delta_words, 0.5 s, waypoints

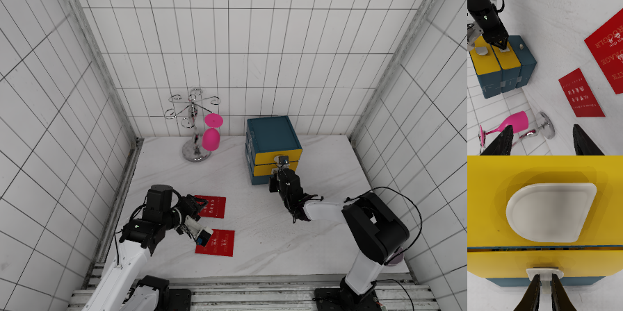R 184 785 568, -10 41 91, 99 0 11, 15. L -105 710 361, 57 62 53, -45 78 -43, 59. Camera 906, 0 77 64, 100 -1 0

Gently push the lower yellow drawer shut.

R left 2 down 5 away 6 ccw 1 tipright 1 close 1 L right 1 tipleft 1 open 1
